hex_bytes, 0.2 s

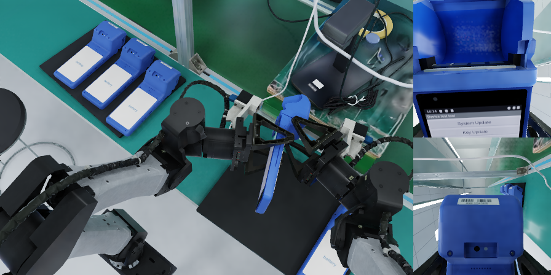R 165 583 323, -61 2 79, 0 100 -3, 78. L 137 575 287, 99 0 -10, 0 -100 -2, 93. Camera 811, 0 88 48, 100 0 0

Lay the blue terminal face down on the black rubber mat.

8008008008068037F94D47C87DC7D68287B17CC004
